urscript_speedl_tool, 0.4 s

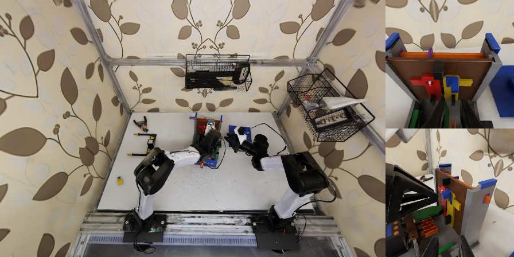R 191 726 530, -76 10 65, 65 0 76, 21. L 93 722 562, 16 38 91, 99 0 -17, 19. Camera 889, -1 78 63, 100 1 0

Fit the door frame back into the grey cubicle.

speedl(in_tool([0.000, 0.000, 0.000, 0.00, 0.00, 0.00]), a=5) # right
rq_move(197) # right
speedl(in_tool([0.000, 0.000, 0.001, 0.01, -0.01, 0.00]), a=5) # left
rq_move(199) # left
